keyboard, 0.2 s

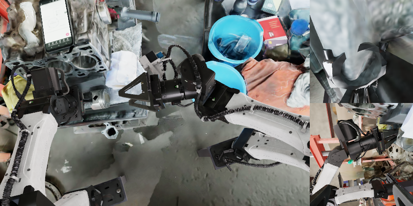R -68 572 150, -98 14 -12, 14 99 0, 94. L -245 731 180, 8 94 32, -10 -32 94, 17. Camera 1247, 0 97 23, 100 0 0

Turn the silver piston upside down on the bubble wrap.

L> d1 r9 s6 k1 x17
